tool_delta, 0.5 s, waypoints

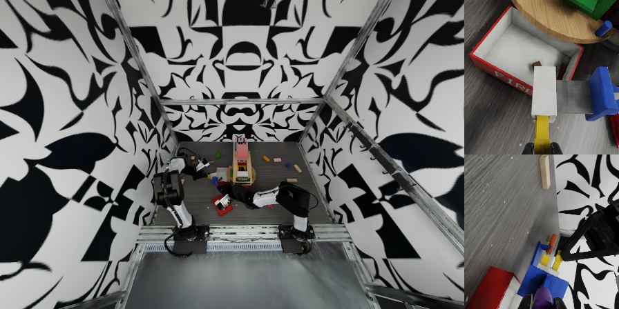R -78 796 353, -82 35 45, -33 -94 12, 14. L -178 799 449, 69 71 11, 40 -24 -89, 10. Camera 904, 1 78 62, 100 -1 0

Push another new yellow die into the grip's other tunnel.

R512504500498505499486 L509500512499502501490
